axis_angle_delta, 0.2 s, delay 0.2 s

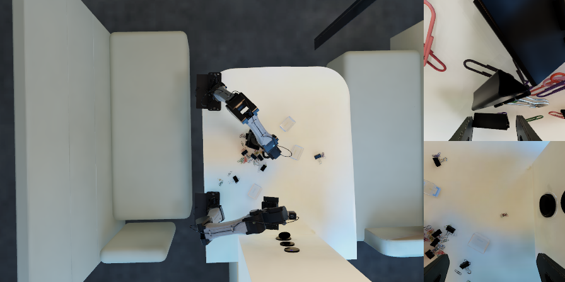R 269 -256 306, 47 -1 -88, 0 -100 2, 92. L 180 74 17, -31 10 -95, -28 -96 -1, 45. Camera -43 46 2005, 2 0 -100, 100 1 2

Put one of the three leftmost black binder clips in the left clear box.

right position: 0.0 0.0 0.0
left position: 0.3 -0.3 0.3; rotation: -0.55 -0.83 0.01 0.8; gripper: 2.6
